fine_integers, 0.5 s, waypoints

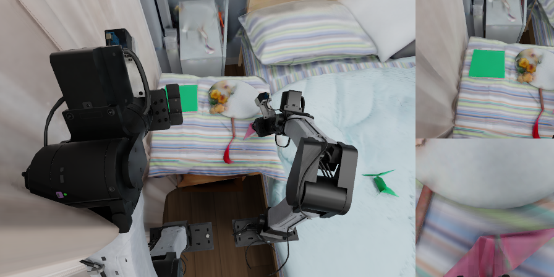R 371 -177 269, 43 30 -85, 25 -95 -20, 28. L 268 139 667, 76 0 -65, 0 -100 0, 95. Camera 28 37 1008, 38 -2 -92, -10 -100 -2
37080,-17727,26902,-27819,-2927,-6845,2822,26809,13868,66724,-28507,78,-13188,9460

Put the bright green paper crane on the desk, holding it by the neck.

34898,-19526,35902,-28501,-2087,-5901,2838,26878,13824,66628,-28480,88,-13256,9460
